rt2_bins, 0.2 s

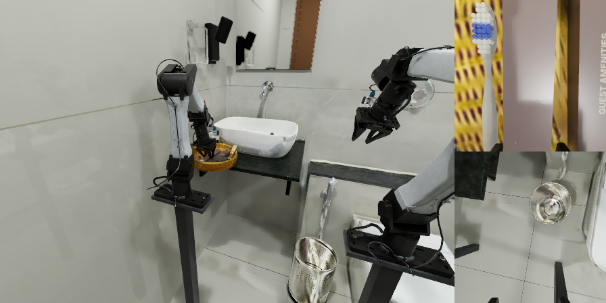R 228 -231 225, 37 22 -90, 17 -97 -17, 39. L 313 368 28, 29 -5 -96, -11 -99 1, 37. Camera -502 -73 429, 86 36 -38, 39 -92 0

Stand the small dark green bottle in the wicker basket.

0 128 128 128 128 128 128 147 135 123 156 127 126 127 156
